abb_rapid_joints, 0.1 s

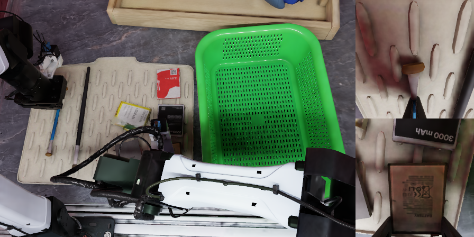R joints 78 121 88 -52 14 70, 127 91 21, 27 2 -96, 13 -99 2, 60. L joints 13 101 62 -51 1 14, 291 367 23, 0 -2 -100, -3 -100 2, 5. Camera 7 11 705, 34 9 -94, 3 -100 -8
T_ROB_R: MoveAbsJ [78.1,120.9,87.6,-51.9,13.8,69.8], vmax, fine, tool0;
T_ROB_R: g_MoveTo 60.2;
T_ROB_L: MoveAbsJ [12.7,101.3,61.9,-51.1,0.9,14.4], vmax, fine, tool0;
T_ROB_L: g_MoveTo 4.9;

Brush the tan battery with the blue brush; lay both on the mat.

T_ROB_R: g_MoveTo 49.2;
T_ROB_L: MoveAbsJ [13.0,101.1,62.0,-50.6,0.5,13.6], vmax, fine, tool0;
T_ROB_L: g_MoveTo 0.0;
